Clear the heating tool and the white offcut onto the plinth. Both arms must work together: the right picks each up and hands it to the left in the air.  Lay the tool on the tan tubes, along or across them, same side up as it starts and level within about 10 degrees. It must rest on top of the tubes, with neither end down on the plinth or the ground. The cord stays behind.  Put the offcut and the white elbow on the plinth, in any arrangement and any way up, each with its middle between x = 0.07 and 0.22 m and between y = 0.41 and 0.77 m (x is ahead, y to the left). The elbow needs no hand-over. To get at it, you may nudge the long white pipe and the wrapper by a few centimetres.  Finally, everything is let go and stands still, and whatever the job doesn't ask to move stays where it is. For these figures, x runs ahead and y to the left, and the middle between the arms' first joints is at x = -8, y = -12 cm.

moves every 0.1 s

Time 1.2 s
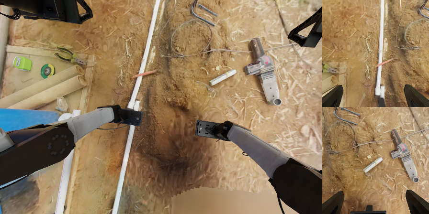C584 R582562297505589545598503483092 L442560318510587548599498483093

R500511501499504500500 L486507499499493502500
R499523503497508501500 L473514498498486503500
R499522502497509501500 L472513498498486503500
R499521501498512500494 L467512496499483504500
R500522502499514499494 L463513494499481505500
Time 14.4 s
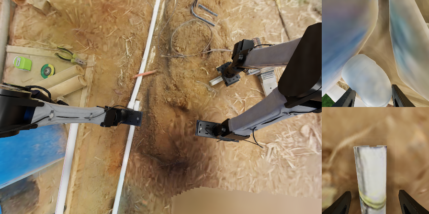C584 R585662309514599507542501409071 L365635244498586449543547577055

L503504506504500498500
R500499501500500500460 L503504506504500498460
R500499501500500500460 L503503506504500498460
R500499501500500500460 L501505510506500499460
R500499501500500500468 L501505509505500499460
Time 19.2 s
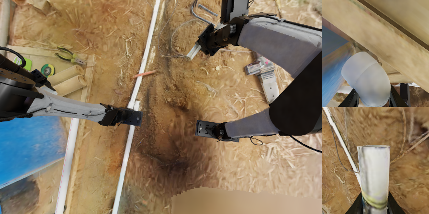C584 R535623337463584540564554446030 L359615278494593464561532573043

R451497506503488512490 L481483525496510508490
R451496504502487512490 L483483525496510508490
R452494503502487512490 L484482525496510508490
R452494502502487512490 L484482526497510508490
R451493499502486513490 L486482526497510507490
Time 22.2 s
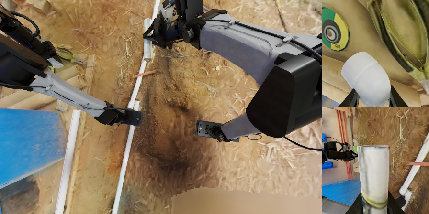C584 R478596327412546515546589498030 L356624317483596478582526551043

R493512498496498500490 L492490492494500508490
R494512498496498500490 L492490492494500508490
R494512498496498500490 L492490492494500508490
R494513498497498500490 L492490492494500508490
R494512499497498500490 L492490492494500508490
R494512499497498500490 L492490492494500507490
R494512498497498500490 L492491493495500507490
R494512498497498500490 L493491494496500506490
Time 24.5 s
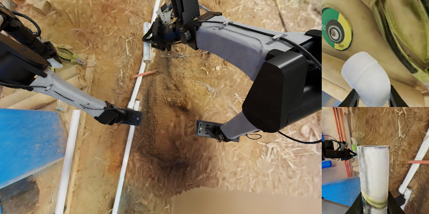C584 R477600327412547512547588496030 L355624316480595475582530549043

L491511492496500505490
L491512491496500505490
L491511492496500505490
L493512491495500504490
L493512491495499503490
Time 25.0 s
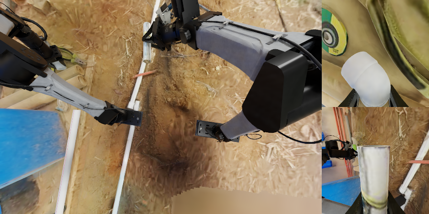C584 R477599327412546512546589496030 L355630316477594476581532549043

L493513491495499503490
L494508492496500503526
L494503492496500503526
L494499492496500503522
L493498493496500503500
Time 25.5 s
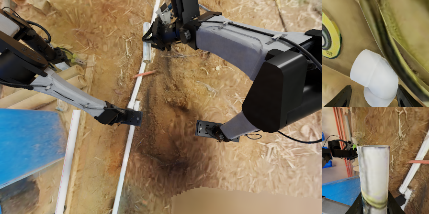C584 R477600327412546512546589496030 L355634316477594475581532549067

L493498493496500503500
L493498493496499503500
L495477494496499503500
L497457496497500503500
L497439503500500504500
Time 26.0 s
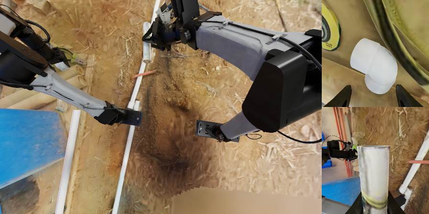C584 R477600327412546512546589496030 L357629314481594470582531548068

L498429511504500506500
L510439516508501505500
L521452519512502503500
L531461519514502499500
L524470512510501499500
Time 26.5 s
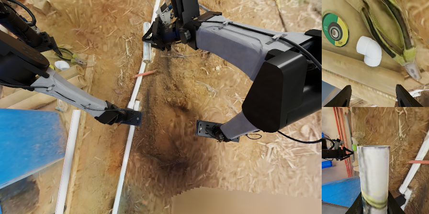C584 R477600327412546512546589496030 L364614321481596480585526547068

L528477508509500497500
L533481506509501495500
L540480508511502494500
L531478508511501496500
L531478508511501496500
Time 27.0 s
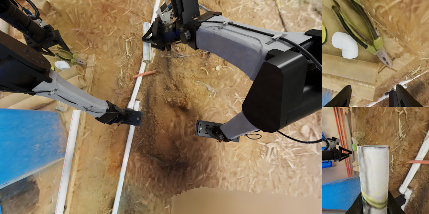C584 R477600327412546512546589496030 L378610324490599490588513545068

L533480507511501495500
L540480507512502493500
L531480507511501495500
L532480505510501495500
L535481503510501494500
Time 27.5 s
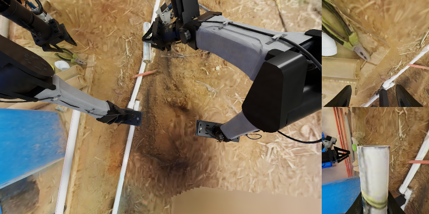C584 R477600327412546512546589496030 L392606327500600500590500543068

L542481503511502492500
L531481503510501494500
L532481501510501493500
L535483499509502492500
L543482498510503491500
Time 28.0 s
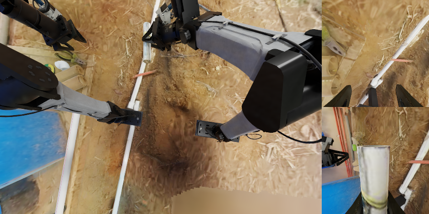C584 R477600327412546512546589496030 L407603327512599509591485538068

L533482500509502493500
L533482497509502492500
L535484495509502491500
L542483493509503490500
L532483495508502492500
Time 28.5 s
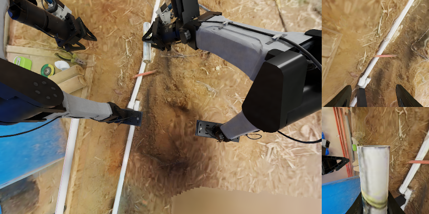C584 R477600327412546512546589496030 L422599326525595517590471531068

L532483493508502491500
L535485491508503490500
L542484488508504488500
L533484492507503491500
L532484490507503490500
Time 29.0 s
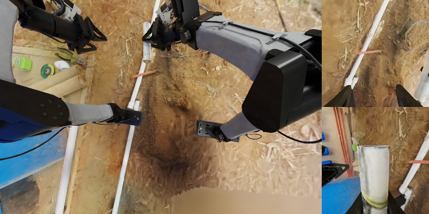C584 R477600327412546512546589496030 L435595322538590522587457524068

L534486487506504489500
L540485482506505487500
L531485487506503490500
L531485486506503489500
L533486483506504487500
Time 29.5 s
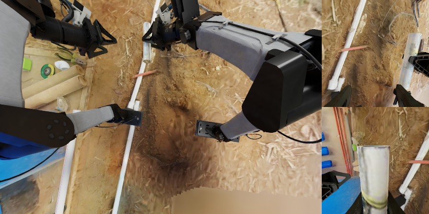C584 R477600327412546512546589496030 L447592317551583524582445516068

L538486477505506485500
L528486484505504489500
L529487483505505488500
L530489481504505488500
L532490478503506487500
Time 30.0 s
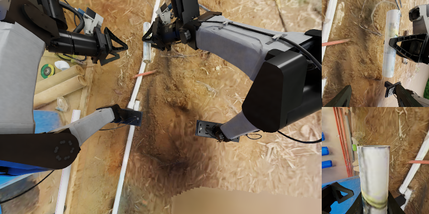C584 R477600327412546512546589496030 L461590308566572522572431507068

L525490483503504489500
L521496492502502493500
L518501498502500496500
L515505499
L511505498499498498500
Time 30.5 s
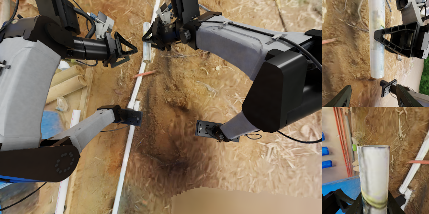C584 R477600327412546512546589496030 L469591307572566522567426501068

L508503499
L506502499
L506502499
L505502500
L505503500
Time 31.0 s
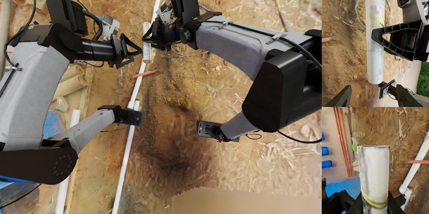C584 R477600327412546512546589496030 L473593307574564521565424502068

L502502500
hold
L498498500
L498498500
L498498500
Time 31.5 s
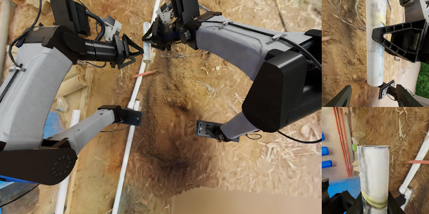C584 R477600327412546512546589496030 L474594307574564521565424504068

L497498500
L497498500
L497498500
L497497500
L497497500
L498498500
L498499500
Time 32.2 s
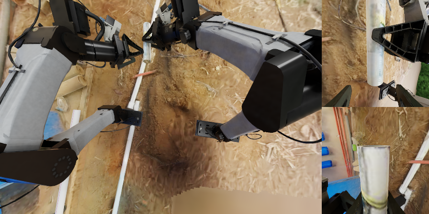C584 R477600327412546512546589496030 L474594307573565521565424503068

L498499500
L498498500
L504503502501500501495
L510507504501501501495
L514511504
L514515504498500501500
L512516504497499501500
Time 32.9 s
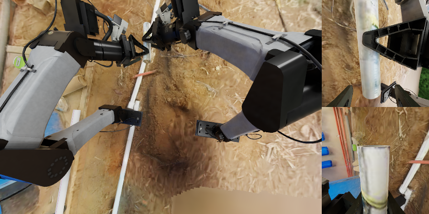C584 R477600327412546512546589496030 L479596309574563521565424498064

L511516504496498502500
L510514504497498502500
L509513504497498502500
L504510502497497502460
L500507501498497502460
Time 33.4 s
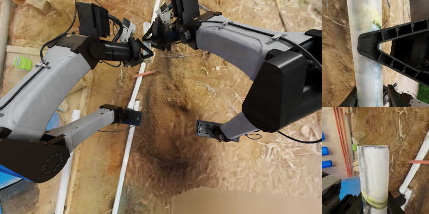C584 R477600327412546512546589496030 L483601310574565520566425500037

L498504502499498501460
L501500501500500500469
L501500501500500500470
L501500501500500500470
R500500500500500500527
R500500500500500500527
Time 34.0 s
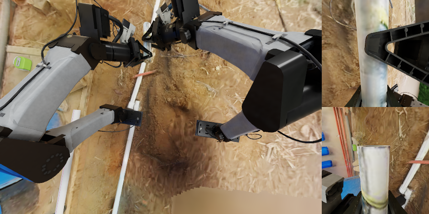C584 R477600327412546512546589496045 L483601310573565520567425501032

R500500500500500500522
hold
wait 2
R514493499 L487498501
R527487497 L475496501500499500490
R533482495 L470494502
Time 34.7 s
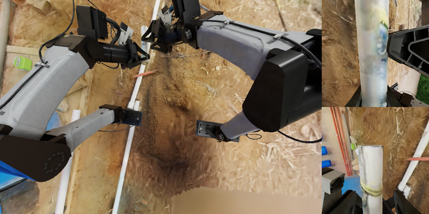C584 R479601326413548510548588493056 L479603309572567518567426506032

R542478503506501501500 L471489514504498502490
R544481507510501500500 L472485524506497503490
R543489506510501499500 L473485528507496504490
R543499507509501497506 L472488529505494506490
R544504508509501496506 L471490529504492508490
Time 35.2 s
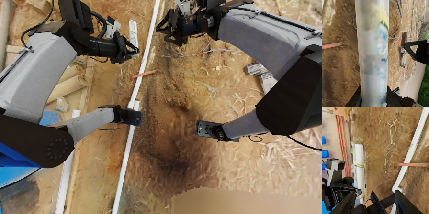C584 R495597332414548518549587500060 L468602316568570523569429510032

R545505511511502495500 L468491532503490509490
R532503505508501497500 L476493523503493507490
R532505503508501496500 L474494522502493507490
R536508504508501495500 L471494523501491508490
R545510508509502494500 L465493528501489509490
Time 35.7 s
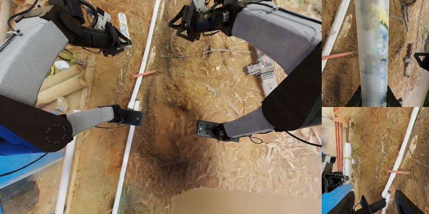C584 R508598338417549526553585508061 L459601325559575530574435517032

R534508504507502495500 L473493520501492507490
R533510502506501495507 L471494519501492507490
R536513502506501494507 L467494520500490507490
R546515505507503493500 L462494525500489509490
R536515501504502495500 L470494518500491507490
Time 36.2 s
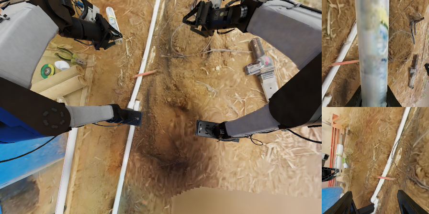C584 R520599342421550534557580515068 L450602332551579534576440525032

R535517499504501494500 L469495516500491507490
R537519498504501493500 L465495517499490507490
R545522500504502492500 L459495521499488508490
R535521497502502494500 L468495515500491507490
R534523496502502494507 L468495513499491507490
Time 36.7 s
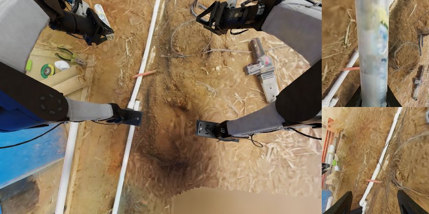C584 R534601345426552542564574521069 L439603338541583537577447535032

R537524495502502493507 L464494514499490507490
R546525497504503492500 L457494517499488508490
R536522496502502494500 L466495512499491507490
R535523493502502493500 L466496510499491507490
R537523491502501493500 L462496511499490508490
